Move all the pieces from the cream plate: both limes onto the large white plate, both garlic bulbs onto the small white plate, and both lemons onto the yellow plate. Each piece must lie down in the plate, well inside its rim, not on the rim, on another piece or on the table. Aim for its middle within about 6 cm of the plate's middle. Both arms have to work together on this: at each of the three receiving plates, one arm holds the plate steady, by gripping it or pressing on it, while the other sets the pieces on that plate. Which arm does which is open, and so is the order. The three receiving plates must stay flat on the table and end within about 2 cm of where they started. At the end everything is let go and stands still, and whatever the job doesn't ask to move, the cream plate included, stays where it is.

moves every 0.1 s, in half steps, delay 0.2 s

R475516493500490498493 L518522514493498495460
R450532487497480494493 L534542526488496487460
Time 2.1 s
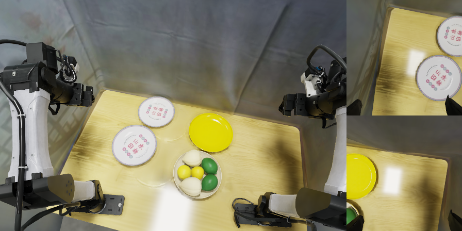C557 R597640343505588547600499491092 L421643356503588547600498497092

R439532484499474492500 L541552533484494486460
R435526481503472492500 L545556536484492484460
R435526481503470490500 L550554538485490482460
R431532479501468490500 L554558537483490480479
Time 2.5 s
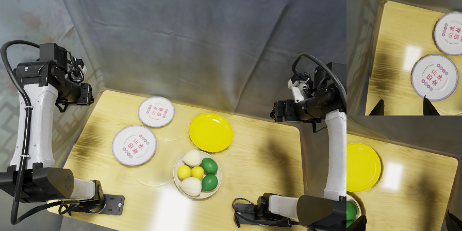C557 R590647342501590544600498501086 L425649359506591540600494498031

R452522486503476492500 L542544527487492482500
R452524486503478492500 L546544528487492480500
R446526485503474492500 L551544533487492480500
R435532481501470492500 L562556538483492476500
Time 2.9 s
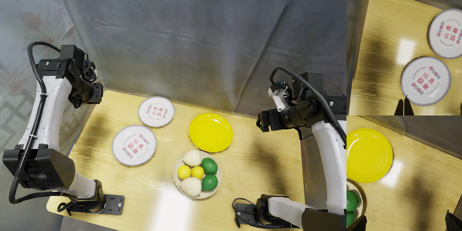C557 R580653338497590543598495517086 L432659365511594532599487503000

R452522486503480494500 L548546528485494480500
R452522486503480494500 L550544525485494480500
R446526485503478494500 L555544531487494480500
R435534481501474492500 L562556538483494476500
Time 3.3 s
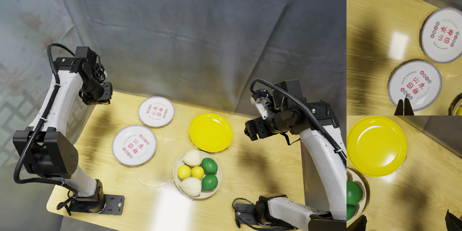C557 R571658336494591540595492531086 L438666370517595525598480507000

R454524486501482494500 L550544527485494480500
R454524486503482494500 L550540527487494480500
R446526487503480494500 L555536535489494479500
R435536483501474494500 L564548540485492476500
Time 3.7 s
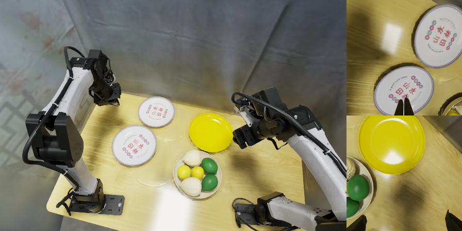C557 R562664333492592538589489545086 L444676375524596517596474513000

R452526488501482496500 L553534535489494479500
R452532488499482494500 L554526539491494479500
R444534487499478494500 L559522546493494477500
R433542485497474492500 L566536554491494475500
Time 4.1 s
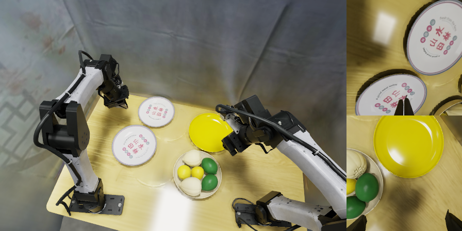C557 R552670330489592536580487558086 L452686379531595507593468519000

R450532489499482494500 L554528539491494479500
R450534487499480494500 L556528539491494479500
R444536486499478494500 L559526546491494477500
R437542482497474492500 L564534552489494475500
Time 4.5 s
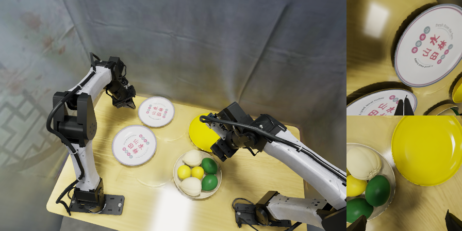C557 R544675328488594533572485568086 L458694383538593502590463524000

R452534486499480492500 L556530539489494479500
R458528490499482494500 L540508527496496484500
R460522491501482496500 L527486521504498487500
R462522491501482496500 L521480519507498489500
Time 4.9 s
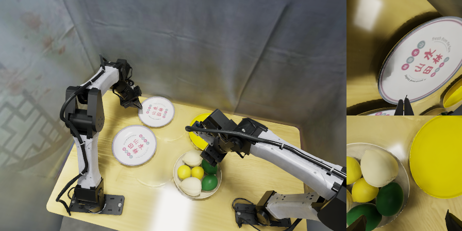C557 R535682325487595530562485577086 L465702389545589495586459531000

R466520490501484496500 L516482516507500491500
R473518492501486496500 L516482514505500493500
R477514493501488496500 L514482514505500493500
R481512495501488496500 L512484513505500493500
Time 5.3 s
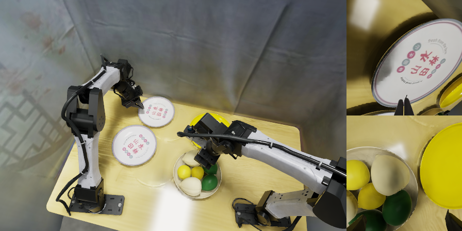C557 R529685324486595528556484581086 L466702390547588496584457532000

R479510495502488498500 L509492507
R477510497502488498500 L505496503
R477508495502488498500 L502498502
R481506496502490500500
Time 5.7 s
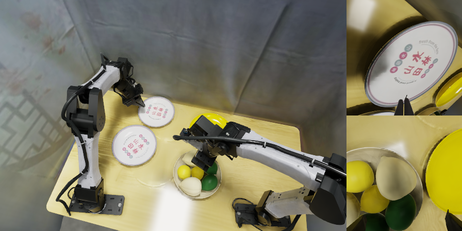C557 R527687323487595527552484584086 L468701391549587497583454531000

R486500500502494502500
R488496500502494502500
R490498499
R490498499
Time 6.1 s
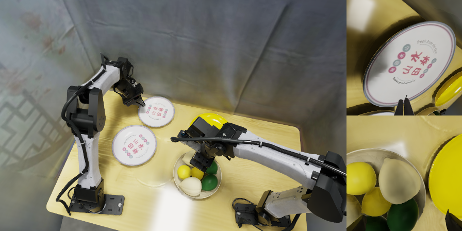C557 R526688323487596526550484585086 L468700391550587497583453531000

R490498499
R490498499
R492496499
R496496501
